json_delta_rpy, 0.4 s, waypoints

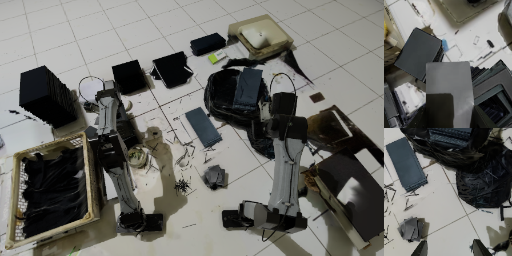R 274 -272 317, 46 -1 -89, 0 -100 1, 49. L 463 408 141, 7 54 -84, 99 -13 0, 52. Camera -92 -11 987, 50 0 -87, -4 -100 -2

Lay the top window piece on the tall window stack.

{"right": {"position": {"x": 0.2, "y": 0.0, "z": -0.1}, "rotation": {"roll": 0.0, "pitch": 0.0, "yaw": 0.1}, "grip": 0.54}, "left": {"position": {"x": -9.0, "y": 34.1, "z": -5.0}, "rotation": {"roll": 0.5, "pitch": 0.2, "yaw": 5.6}, "grip": 0.45}}
